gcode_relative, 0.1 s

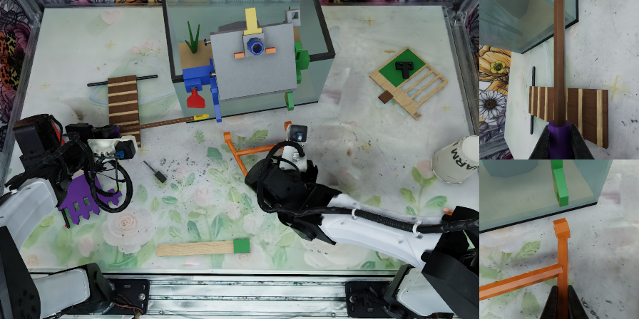R 289 -86 68, 78 -3 -62, -8 -99 -6, 10. L 344 301 74, 71 -39 -59, -68 -13 -72, 20. Camera -1 3 844, 34 2 -94, 1 -100 -2

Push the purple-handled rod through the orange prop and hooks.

T1 G91 G1 X2.3 Y0.4 Z-0.2 A0.0 B0.0 C0.0 S0.0
T2 G91 G1 X0.0 Y0.0 Z0.0 A-0.1 B0.0 C0.2 S0.0
